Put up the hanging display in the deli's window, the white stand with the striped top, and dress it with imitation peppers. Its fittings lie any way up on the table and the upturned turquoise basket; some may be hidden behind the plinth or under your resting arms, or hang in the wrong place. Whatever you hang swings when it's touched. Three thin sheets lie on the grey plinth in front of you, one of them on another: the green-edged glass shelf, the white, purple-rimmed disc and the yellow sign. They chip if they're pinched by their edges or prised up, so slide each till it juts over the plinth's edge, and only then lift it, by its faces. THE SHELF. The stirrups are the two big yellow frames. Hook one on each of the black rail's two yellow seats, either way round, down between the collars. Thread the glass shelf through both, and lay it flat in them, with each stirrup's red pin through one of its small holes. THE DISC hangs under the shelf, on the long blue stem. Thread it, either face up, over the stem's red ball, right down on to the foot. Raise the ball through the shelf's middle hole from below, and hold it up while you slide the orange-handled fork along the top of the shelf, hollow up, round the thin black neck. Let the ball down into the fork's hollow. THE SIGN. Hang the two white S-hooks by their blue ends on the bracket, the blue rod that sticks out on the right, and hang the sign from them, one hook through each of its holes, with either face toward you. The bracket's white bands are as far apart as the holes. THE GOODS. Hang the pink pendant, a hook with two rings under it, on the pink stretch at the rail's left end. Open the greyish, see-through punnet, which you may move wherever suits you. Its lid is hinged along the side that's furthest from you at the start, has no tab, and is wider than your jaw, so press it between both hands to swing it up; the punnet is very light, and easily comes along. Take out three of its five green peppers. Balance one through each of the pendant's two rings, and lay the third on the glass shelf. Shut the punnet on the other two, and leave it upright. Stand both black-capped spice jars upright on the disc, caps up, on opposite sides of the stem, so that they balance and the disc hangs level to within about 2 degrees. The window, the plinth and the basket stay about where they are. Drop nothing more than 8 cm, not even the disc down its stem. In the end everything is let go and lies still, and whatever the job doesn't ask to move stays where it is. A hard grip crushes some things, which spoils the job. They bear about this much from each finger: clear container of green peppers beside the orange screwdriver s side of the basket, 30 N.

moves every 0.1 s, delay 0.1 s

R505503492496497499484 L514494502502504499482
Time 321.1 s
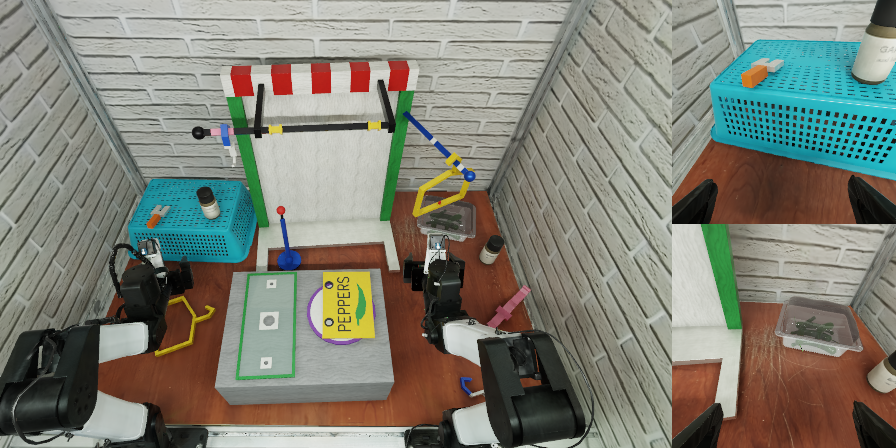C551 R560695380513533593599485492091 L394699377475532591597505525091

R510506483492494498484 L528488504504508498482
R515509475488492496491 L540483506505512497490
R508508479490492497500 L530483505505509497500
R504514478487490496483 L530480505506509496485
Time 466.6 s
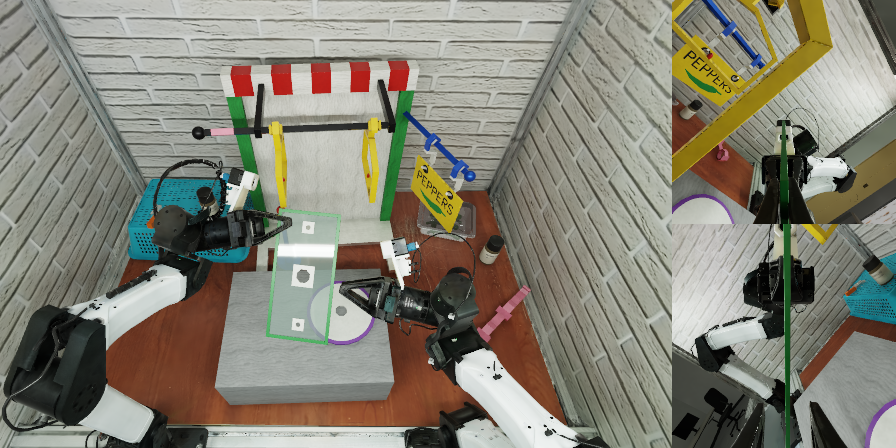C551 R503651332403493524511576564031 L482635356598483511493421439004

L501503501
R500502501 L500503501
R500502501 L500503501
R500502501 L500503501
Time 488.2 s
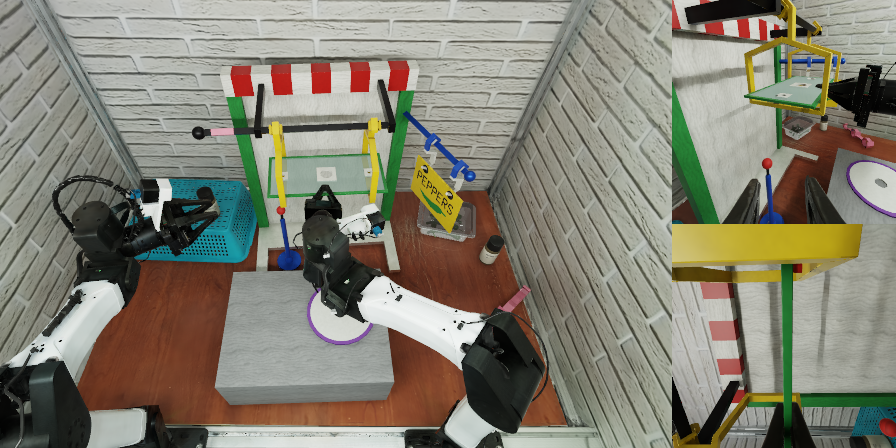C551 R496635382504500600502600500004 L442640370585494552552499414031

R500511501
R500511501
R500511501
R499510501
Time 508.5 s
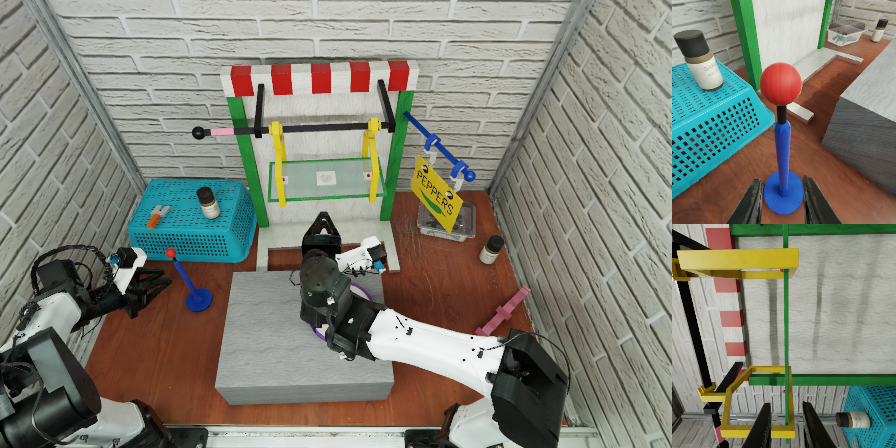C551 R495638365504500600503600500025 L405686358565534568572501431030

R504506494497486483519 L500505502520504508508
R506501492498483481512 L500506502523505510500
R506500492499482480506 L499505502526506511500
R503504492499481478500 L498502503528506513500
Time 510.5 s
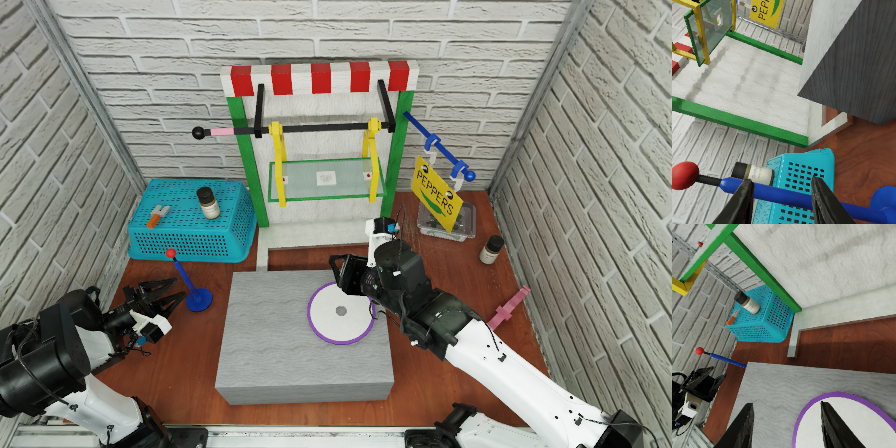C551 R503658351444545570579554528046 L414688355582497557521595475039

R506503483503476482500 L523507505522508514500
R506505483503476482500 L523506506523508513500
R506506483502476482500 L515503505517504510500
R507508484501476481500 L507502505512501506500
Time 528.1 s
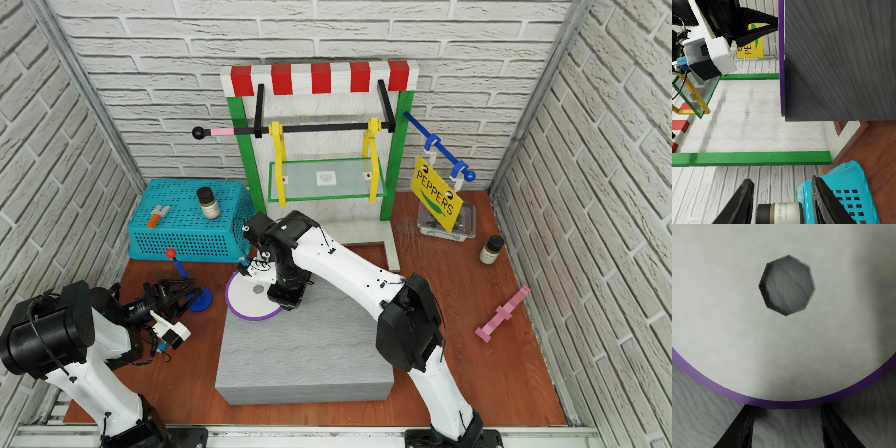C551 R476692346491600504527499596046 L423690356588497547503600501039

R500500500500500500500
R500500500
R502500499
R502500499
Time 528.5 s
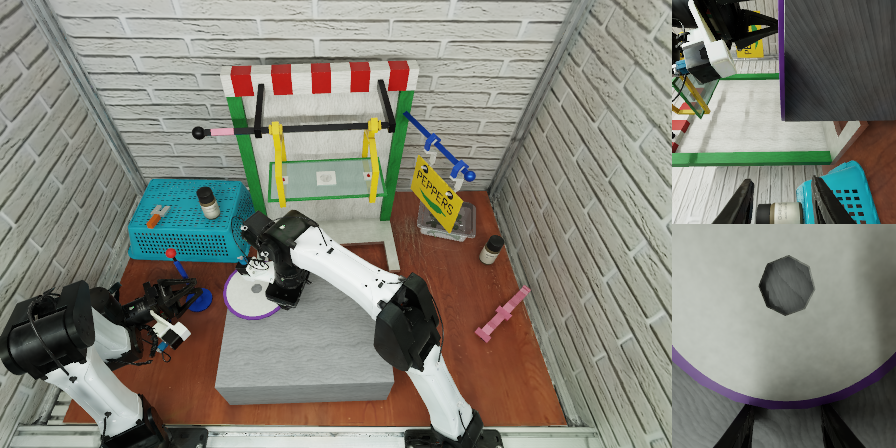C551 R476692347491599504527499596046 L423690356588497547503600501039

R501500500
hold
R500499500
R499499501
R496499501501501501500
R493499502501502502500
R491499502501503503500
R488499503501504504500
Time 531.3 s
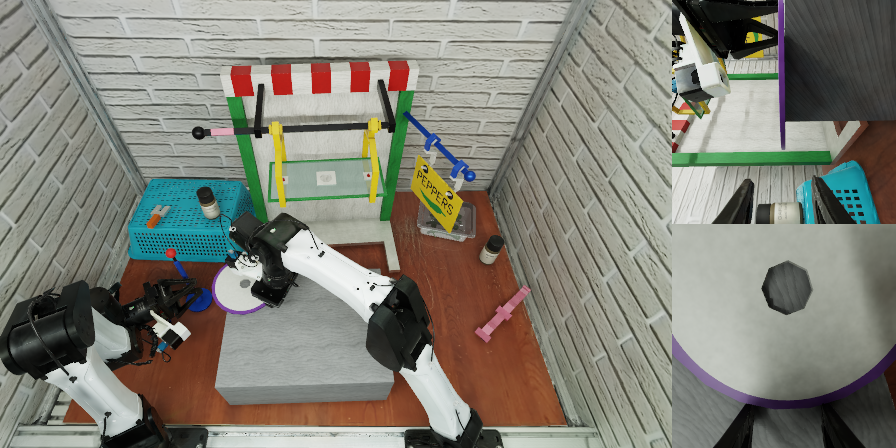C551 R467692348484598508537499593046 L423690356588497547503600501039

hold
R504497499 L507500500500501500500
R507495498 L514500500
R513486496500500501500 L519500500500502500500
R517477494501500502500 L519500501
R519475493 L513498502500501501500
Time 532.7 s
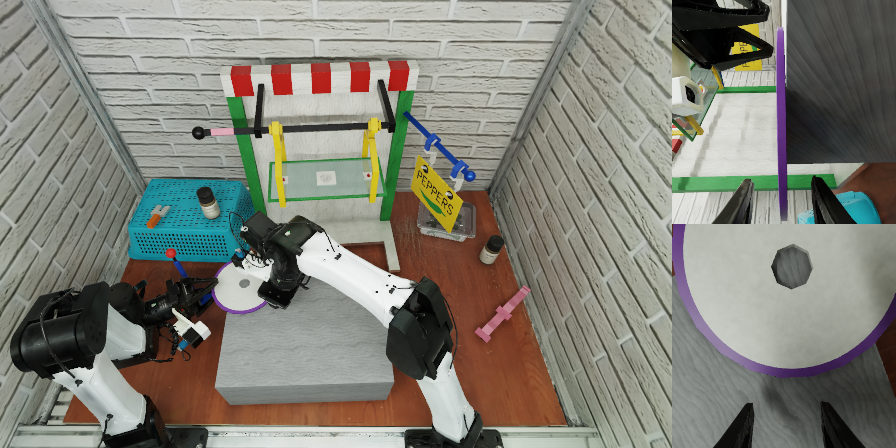C551 R470688346476597510537500593046 L436690356590498543502600501039

R511474499505499508500 L504500500
R511472499506499510500
R512474498506499509500
R510473499506499508500
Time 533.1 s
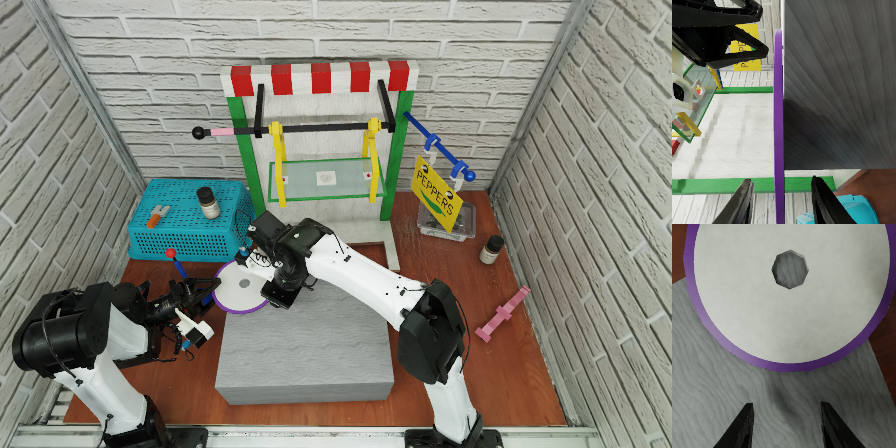C551 R471687346471595511537500593046 L437690357590498543502600500039

R507475500505499506500
R507480499504499504500
R509483498503500502500
R510483497
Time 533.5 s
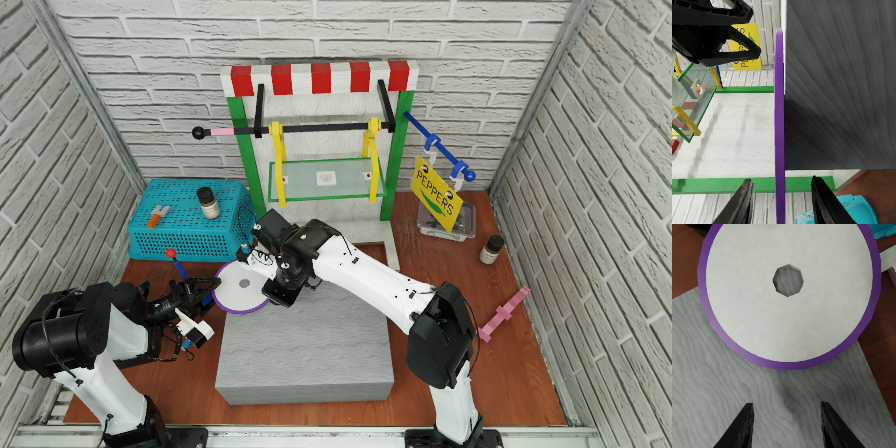C551 R470685346467593514537500593046 L437690357590498543502600500039

R509483497
R508487498
R506495498
R504503499
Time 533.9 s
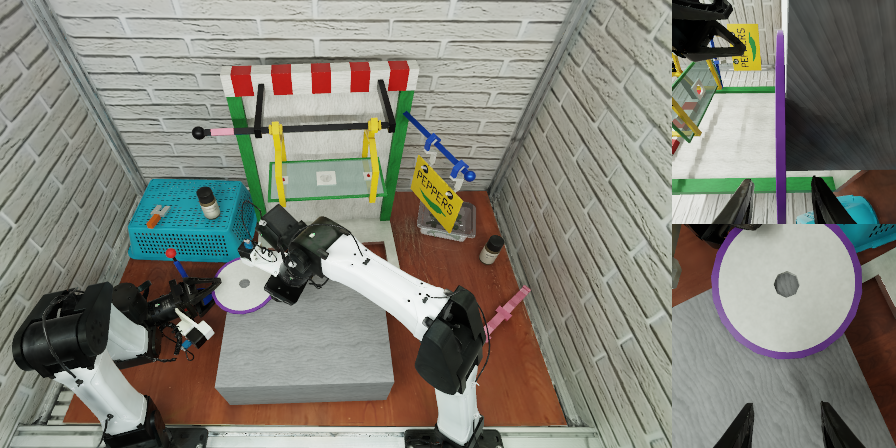C551 R472679346463592517537498593046 L437690356590498543502600500040

R503507499
R501506500
R500504501
R499502502
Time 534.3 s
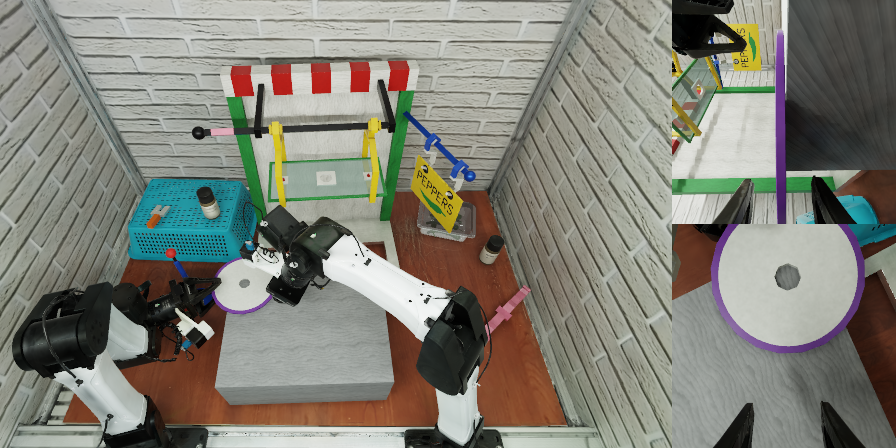C551 R473680345465592516537498593046 L437690356590498543502600500040

R499502502
R499502502
R498502501
R498502501
R498502501
R498501501
R499501501
hold
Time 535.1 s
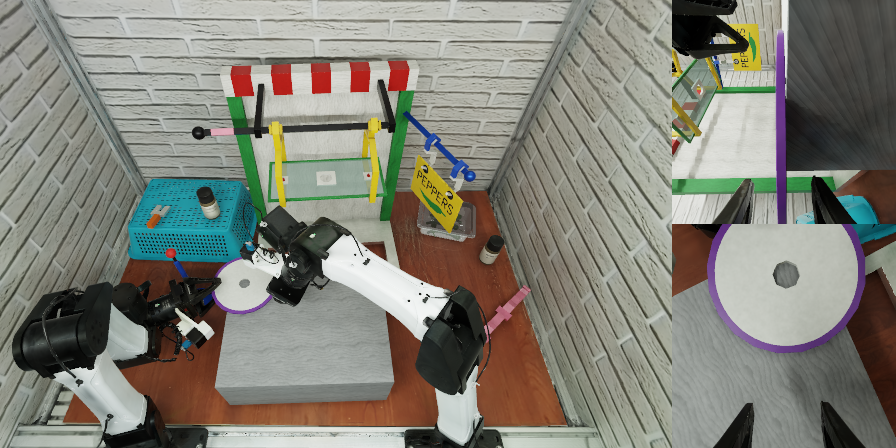C551 R473681345466593516537498593046 L437690356590498543502600500040

R499498501
R499498501
R499498501 L500500500500501500476
R499498501 L500500500500501500476
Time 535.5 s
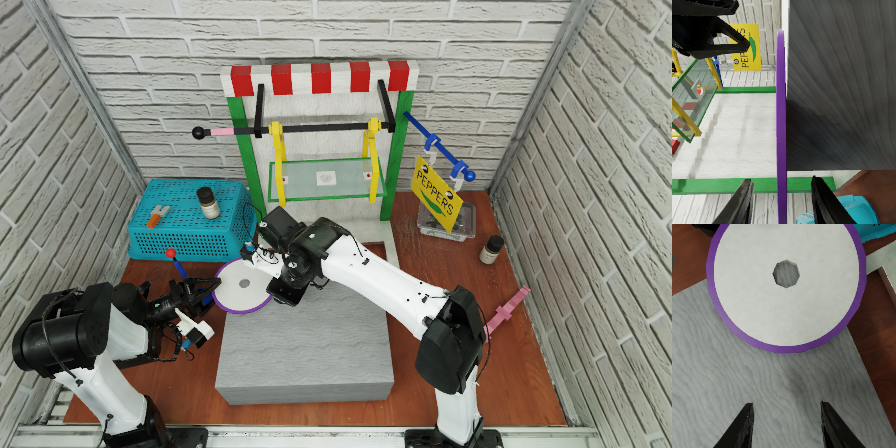C551 R473681345466593516537498593046 L437690356590498543502600500029

R499498501 L500500500500501500487
R499498501
hold
hold
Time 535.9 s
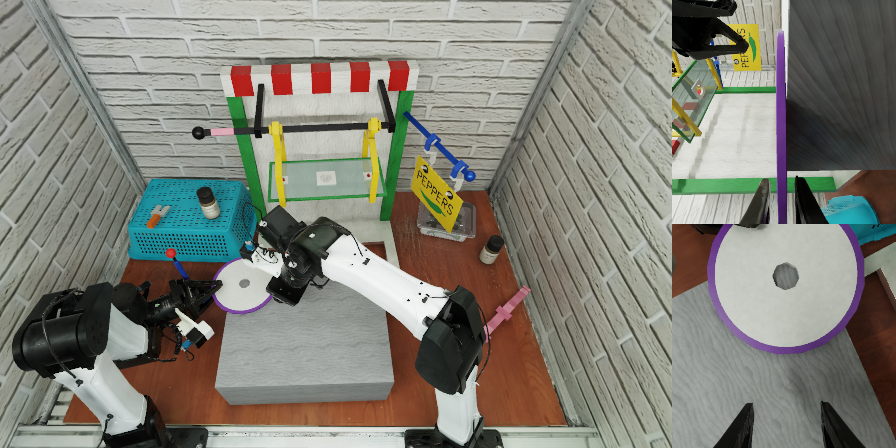C551 R473680346465592516537498593046 L437690356590498543502600500016

hold
hold
L499500501500500500484
L499500501500500500484
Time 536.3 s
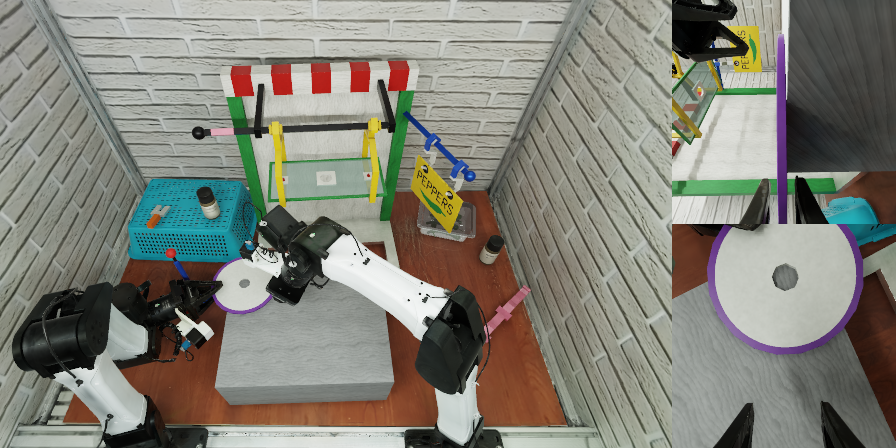C551 R473680346465592516537498593046 L437690356591498542502600500005

L499501501500499500495
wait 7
R497498499503500507500 L500496501
R494495499506501514500 L500491500
R494491497509501520500 L500486500
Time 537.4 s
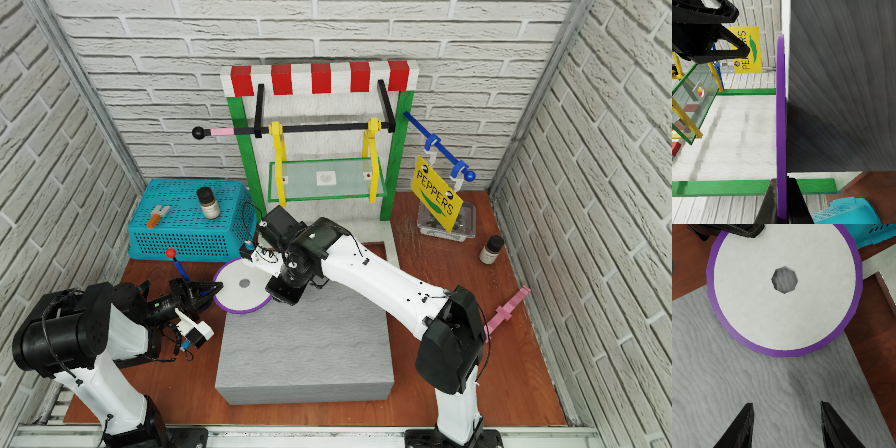C551 R472682346464592517537498593046 L437690356591498542502600500004

R491479498512502525500 L500482500
R486469501514503529500 L500480500
R483468502515503530500 L500480501
R483472502514502530500 L497473502501497500497
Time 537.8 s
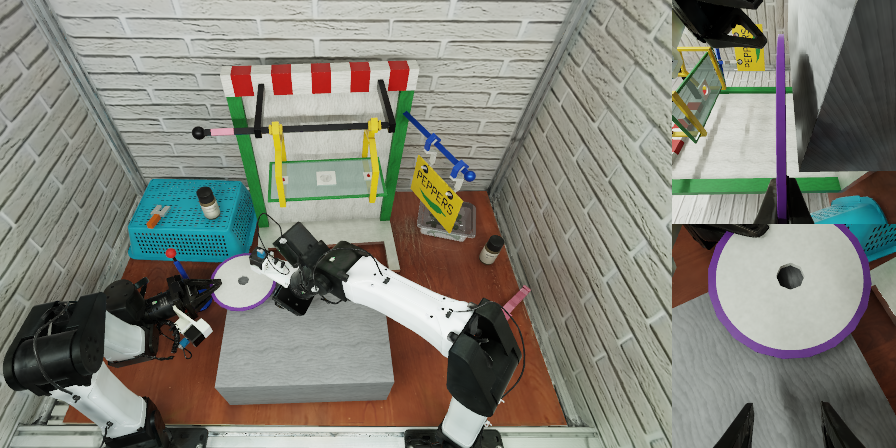C551 R472682344450583525539497592046 L437686356590498543502600499004

R484474501514502530500 L494465503502494500496
R485472501514502530500 L489456503503487500497
R485469500514502530500 L485453503502482500497
R487468501512501525500 L485465504500483499497
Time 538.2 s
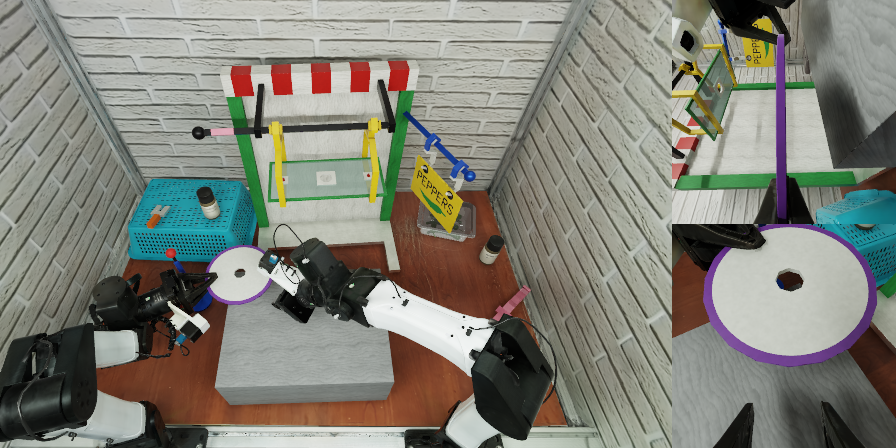C551 R470681344432565535543496590046 L436674355586497550501600505004

R488467500512501525500 L482470505498480497497
R489467498513501526500 L478473506496477496497
R492470494514501528500 L472471505498472496497
R492468493514501530500 L469470503500471497497
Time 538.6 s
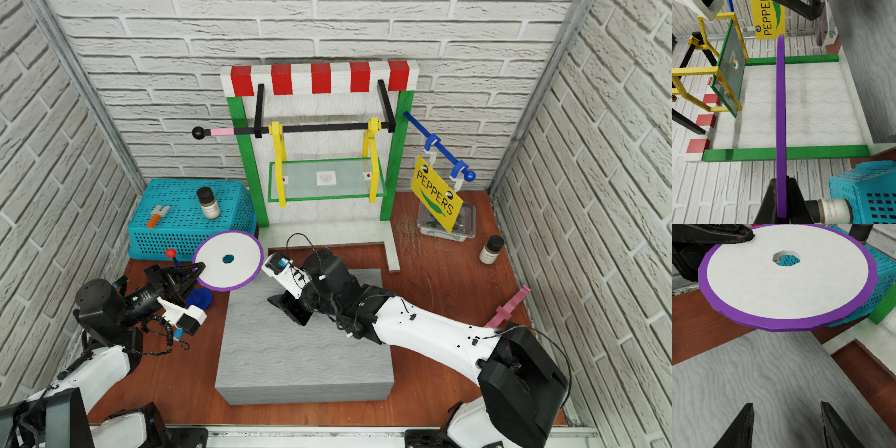C551 R469679345424550541545496589046 L431666355577496564501600505004

R492463493515501531500 L464480503498470497497
R494459494516502533500 L460488504496470496497
R495459495513501526500 L458492502497469497497
R497464496510501519500 L459494501498471498496
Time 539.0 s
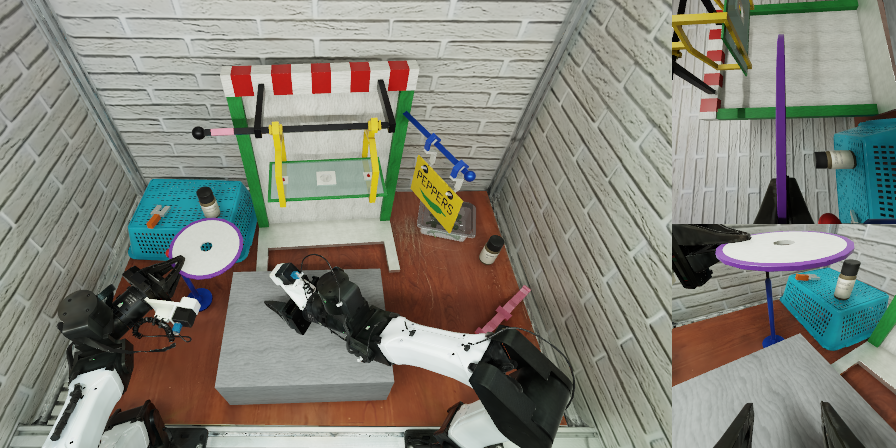C551 R467676343415525546547497588046 L420660355553496585501600505004

R498470498507501513500 L469494500499478498496
R499481497504501509500 L472498499500481499497
R501488496502501506500 L476499498500483499497
R501492496501501504500 L478497497502485500496
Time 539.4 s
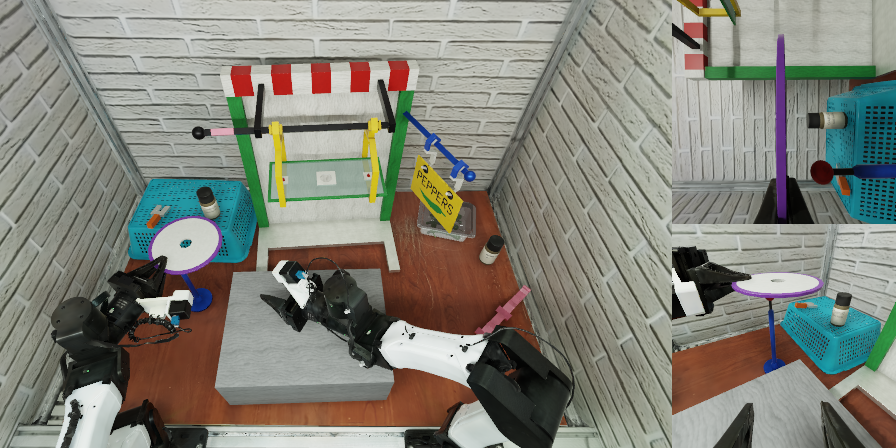C551 R466670343413515547547497588046 L411661355534499594502600500004

R502495496501500503500 L482495497503488501496
R502494498 L486495497504490501497
R502494499 L489495497505492502496
R501495499 L491494497505493502496
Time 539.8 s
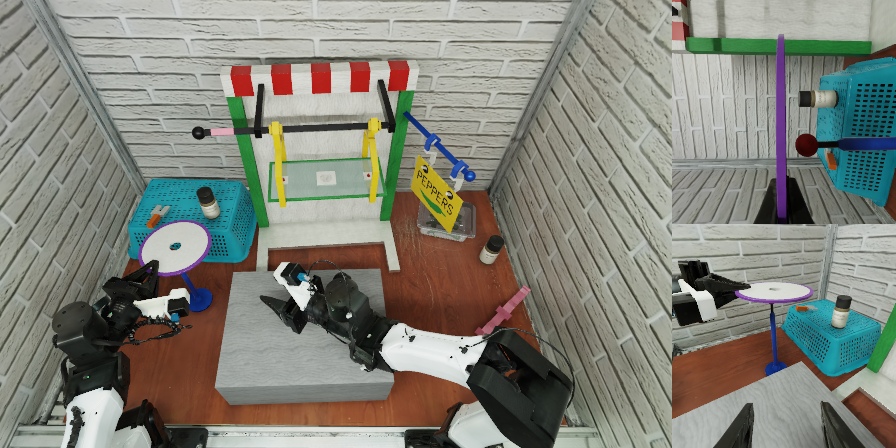C551 R466669342413513548548497588046 L407665355524502597503600497004

R501497500 L492492497506494502497
L492490497507494503496
R500502500 L494490497507495503496
R500503500 L496488498507497503497
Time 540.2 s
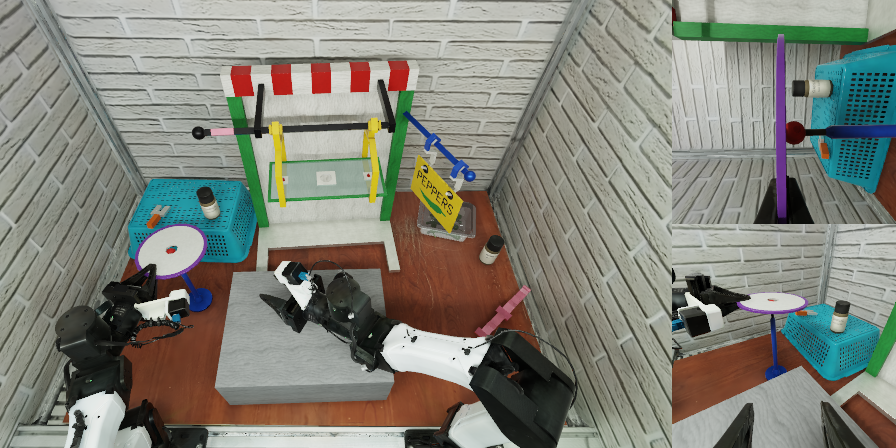C551 R466668342413512548548497588046 L404668354518504598504600496004

R500502500 L498484498507498503497
R500502500 L500480498508499503497
R500502500 L500480498508500503497
R500502500 L500480498508500503496
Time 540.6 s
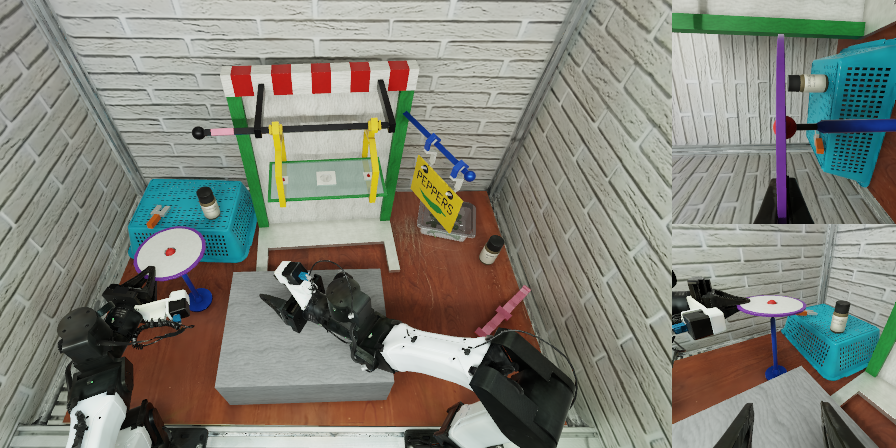C551 R466668342413512548548497588046 L404668354517504599504600495004

R500502500 L501481499508500503497
R500502500 L501484499507500502496
R500502500 L501487500505500502496
R500502500 L500492500503500501497
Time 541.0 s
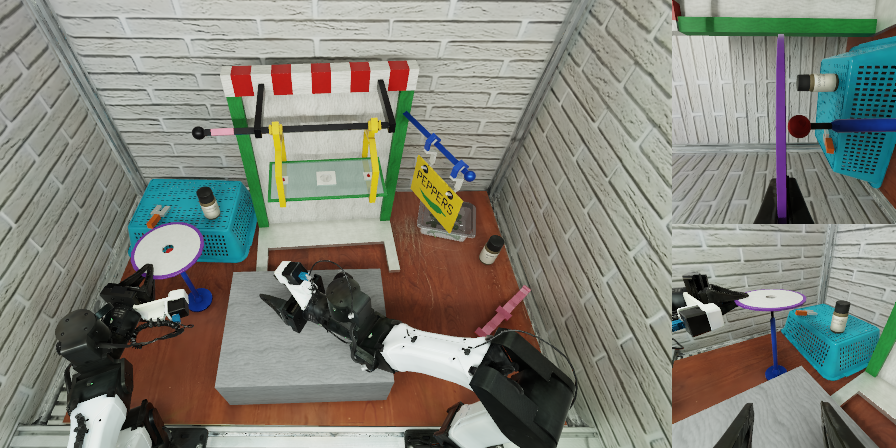C551 R466668342413512548548497588046 L404665354516499599502600500004

L500496500
L500498501
hold
hold
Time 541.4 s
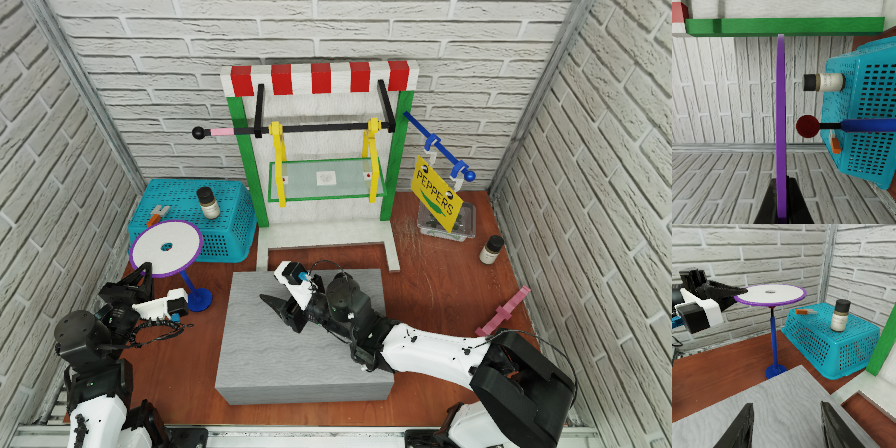C551 R466668342413512548548497588046 L404664354516498599501600502004

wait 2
L499501500
L499502500
L500504500
L500505500
L500508500
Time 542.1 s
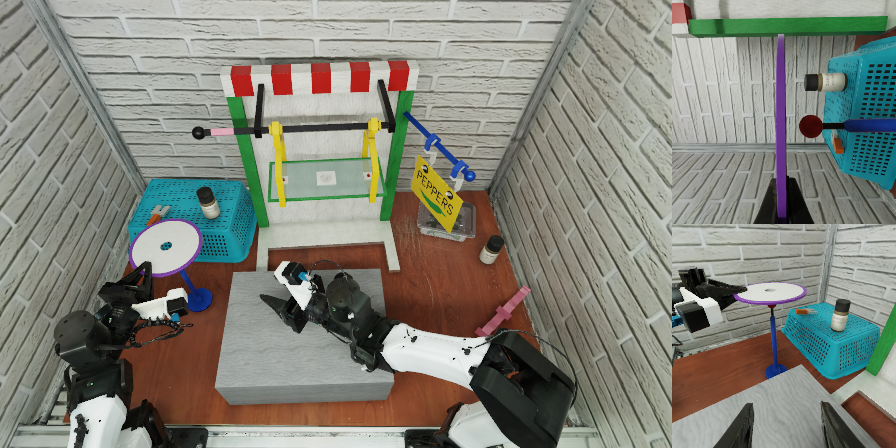C551 R466669342413512548548497588046 L404663354516496599500600504004

L500511500499501499497
L500514500
L501515500
L501515499498502499497
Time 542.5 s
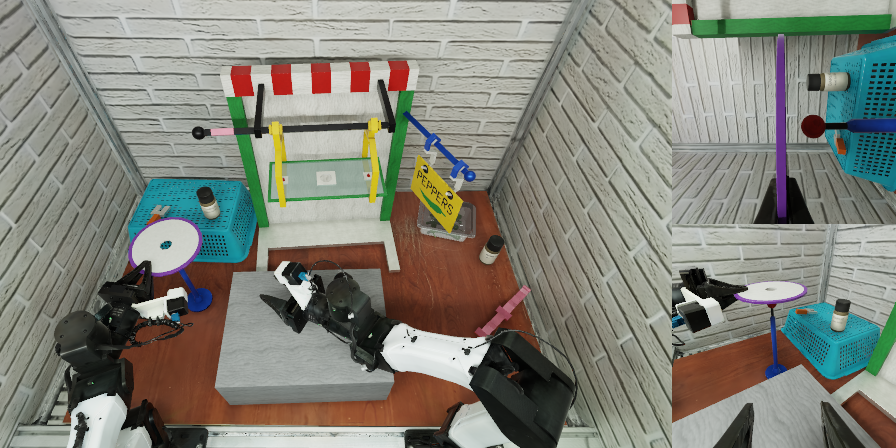C551 R466669342413512548548497588046 L404663354517495599500600505004

L501514499
L501515499
L501515499
L501514499
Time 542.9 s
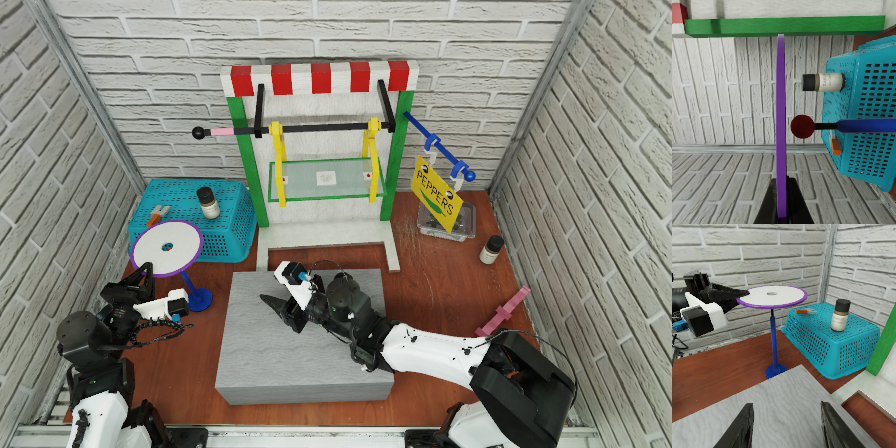C551 R466669342413512548548497588046 L403666355517496598500600504004

L501514498
L501514498
L501515498499502499496
L501515499
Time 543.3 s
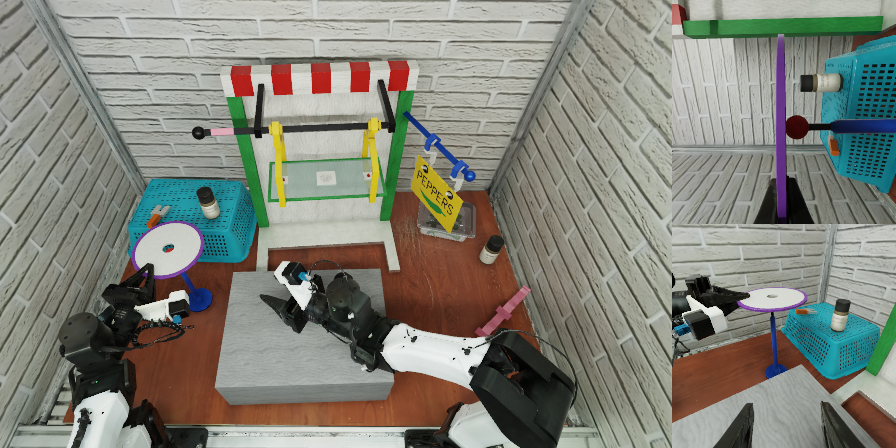C551 R466669342413512548548497588046 L403667355518496598500600504004

L501515499
L501514498
L501514497
L501519498496502500496
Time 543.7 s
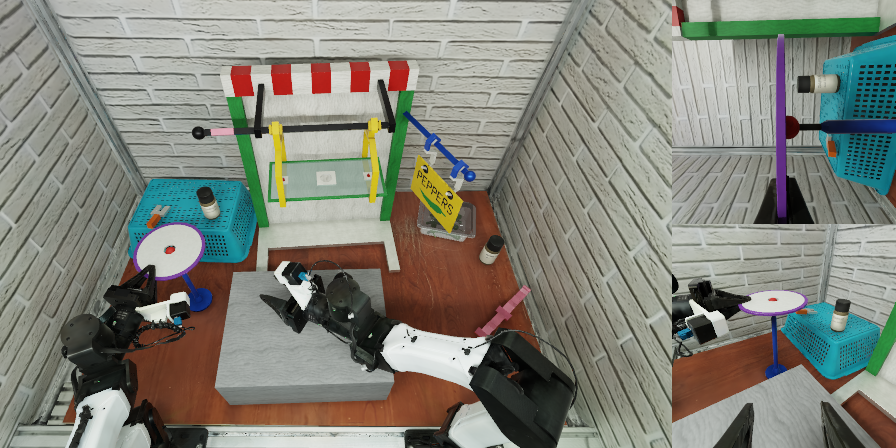C551 R466669342413512548548497588046 L403669355519495598500600505004

L501523498494502500496
L502533499489501502496
L502541498486501504496
L503547498483501505496
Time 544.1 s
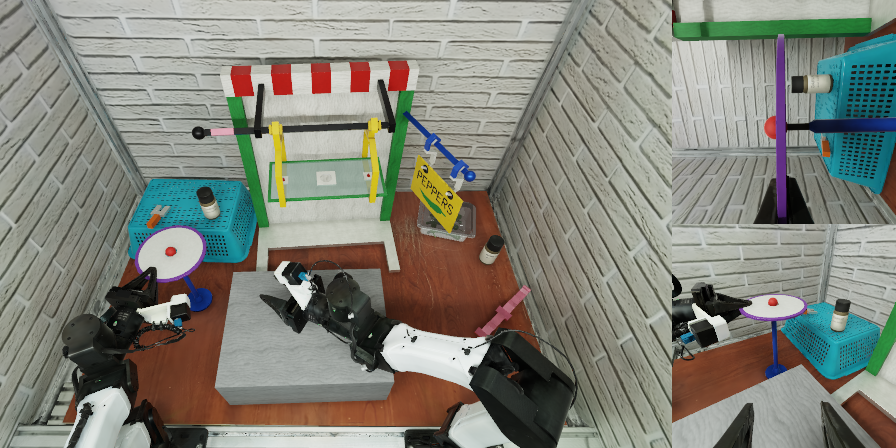C551 R466669342413512548548497588046 L403672355519498598499600502004

L502553498481500505497
L502555498479500506496
L503555497479500506496
L503556497477500507497
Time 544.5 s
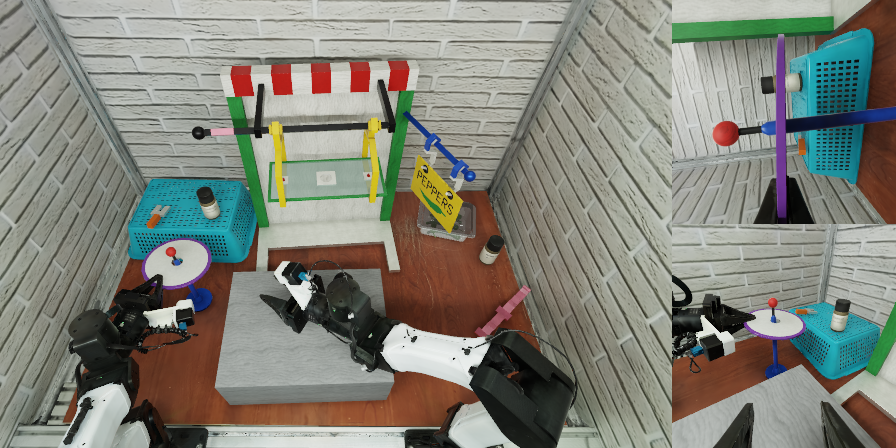C551 R466669342413512548548497588046 L403682356519513597494599488004

L503555498477500507496
L502542497482500506497
L501534498485500506497
L500526500488501506496
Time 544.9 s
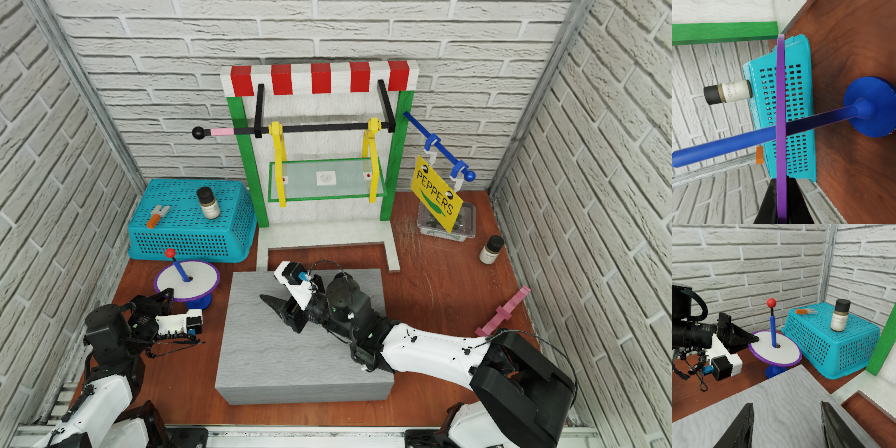C551 R466669342413512548548497588046 L404697356517533593489594468004

L501524501489502506497
L502521500491502504496
L503516498494502503496
L503512498496502502497
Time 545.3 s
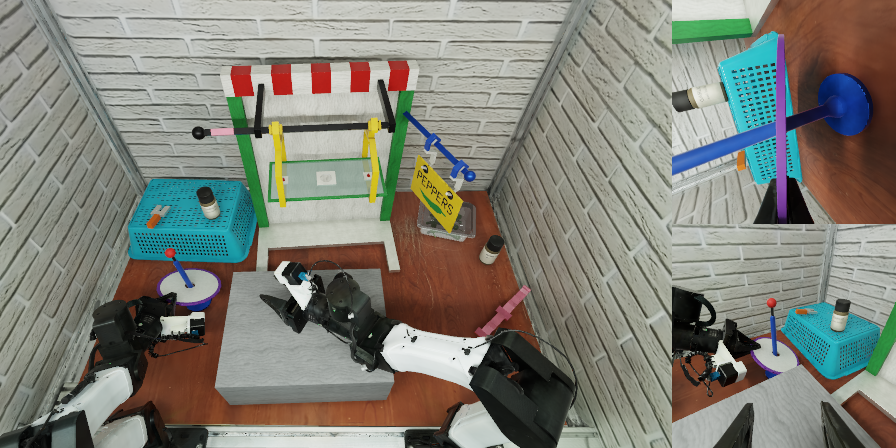C551 R466669342413512548548497588046 L403703356515542589485590460004

L503511499498502501497
L503510499
L504511498
L505511497
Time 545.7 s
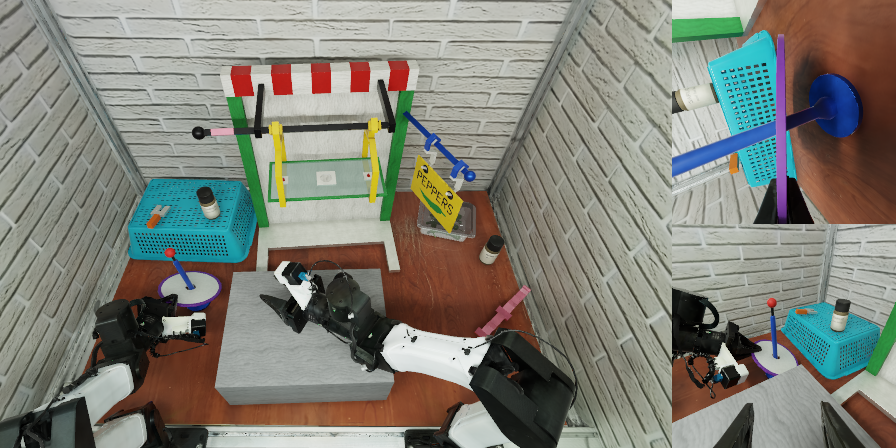C551 R466669342413512548548497588046 L403705357514544589484589458004

L505513495
L505515494
L505516494498502500496
L505514494498502500497
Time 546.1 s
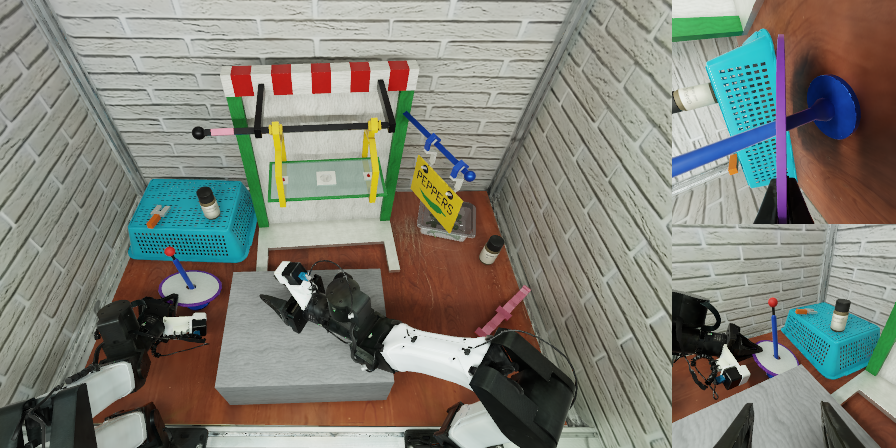C551 R466669342413512548548497588046 L403707357514543589484590459004

L506510494
L506508493
L506508493498502500497
L506509493498502500497
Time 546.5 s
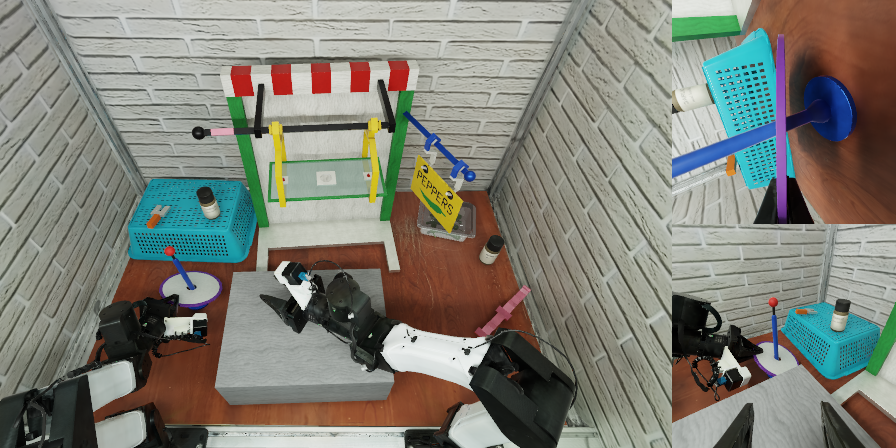C551 R466669342413512548548497588046 L403708358514543589484590459004

L506509493497502500497
L505508493497502500497
L503505496
L502504496
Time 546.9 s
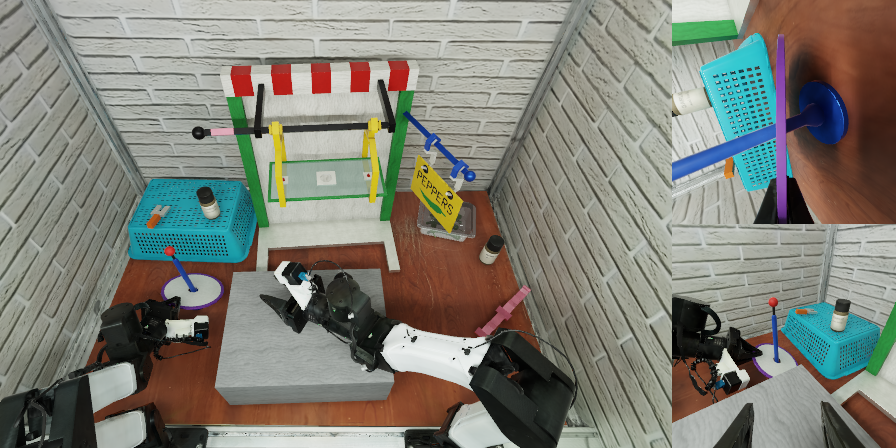C551 R466669342413512548548497588046 L403709357514544589483589459004

L502504497
L502504497
L501503499
L501502499
